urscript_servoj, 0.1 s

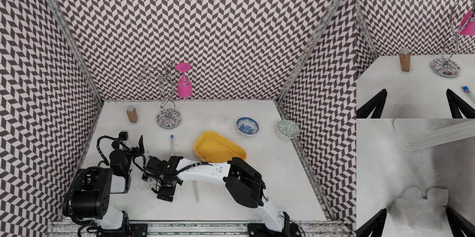R joints 68 128 99 -52 -1 -11, 175 128 18, 3 14 -99, 98 -19 0, 94. L joints 1 89 15 68 3 1, 378 300 129, 99 -4 -11, -4 -100 0, 94. Camera -111 68 878, 63 1 -78, 0 -100 -1
servoj([1.1832, 2.2331, 1.7303, -0.9088, -0.0239, -0.1965]) # right
rq_move(0) # right
servoj([0.0123, 1.5503, 0.2560, 1.1948, 0.0597, 0.0102]) # left
rq_move(0) # left

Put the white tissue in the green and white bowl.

servoj([1.1767, 2.2420, 1.7125, -0.8924, -0.0296, -0.1850]) # right
